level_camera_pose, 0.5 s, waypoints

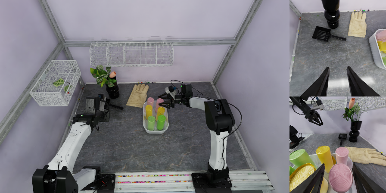R 105 729 572, -99 16 3, 4 5 100, 58. L -236 692 444, 4 77 64, 100 -1 -5, 41. Camera 872, 0 77 64, 100 0 0
R526682393401516503504505600058 L441673361504577564600499495041

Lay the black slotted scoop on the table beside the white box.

R541673388421545540552515584060 L440684375468573560581489557040
